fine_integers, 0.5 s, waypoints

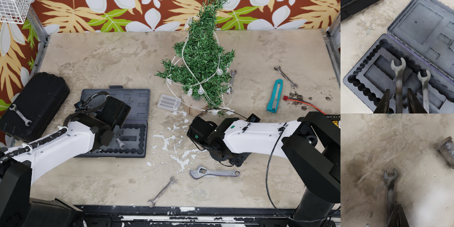R 252 -170 18, 42 -43 -80, -71 -70 0, 0. L 273 268 56, 44 38 -81, 61 -79 -4, 21. Camera -119 1 853, 50 5 -86, 2 -100 -4
25225,-16991,1778,25542,-10700,8535,0,27318,26821,5645,-26468,-8717,-8242,2147

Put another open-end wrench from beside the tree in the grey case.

24199,-16911,217,25843,-10753,7730,0,27611,26453,4515,-26500,-8972,-8726,0
